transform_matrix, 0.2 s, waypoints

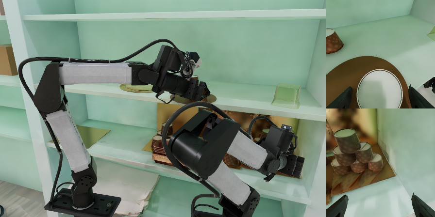R 240 -397 120, 82 -42 -39, -46 -89 1, 90. L 264 -96 339, 77 -54 -35, -57 -82 0, 77. Camera -522 -154 553, 92 21 -34, 23 -97 0
right matrix: 0.354 -0.458 0.815 0.240 -0.175 -0.889 -0.424 -0.397 0.919 0.008 -0.395 0.120; gripper: 0.090
left matrix: 0.286 -0.571 0.770 0.264 -0.194 -0.821 -0.537 -0.096 0.938 0.004 -0.345 0.339; gripper: 0.077

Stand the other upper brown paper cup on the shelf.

right matrix: 0.352 -0.459 0.816 0.240 -0.174 -0.889 -0.424 -0.397 0.919 0.007 -0.393 0.120; gripper: 0.091
left matrix: 0.276 -0.587 0.761 0.270 -0.208 -0.809 -0.549 -0.101 0.938 -0.007 -0.345 0.338; gripper: 0.078
